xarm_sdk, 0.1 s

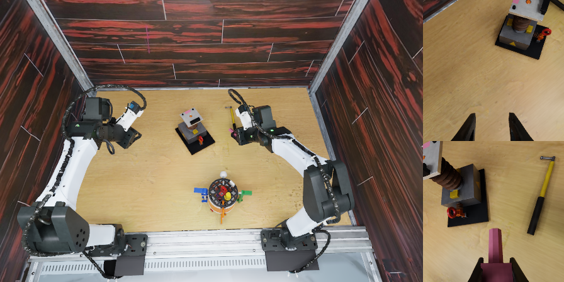R 389 -134 129, 48 50 -72, 41 -86 -31, 26. L 349 243 215, 49 -34 -81, -62 -78 -5, 38. Camera -108 -8 936, 50 -3 -86, -3 -100 1
right.set_servo_cartesian([389.4, -134.3, 128.9, -156.6, -37.9, 10.9])
right.set_gripper_position(234)
left.set_servo_cartesian([349.2, 242.8, 214.7, -176.6, -36.2, -40.3])
left.set_gripper_position(344)

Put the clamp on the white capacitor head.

right.set_servo_cartesian([367.8, -118.1, 159.9, -152.4, -34.5, 4.0])
right.set_gripper_position(0)
left.set_servo_cartesian([376.0, 208.2, 226.6, -169.1, -42.9, -56.6])
left.set_gripper_position(354)
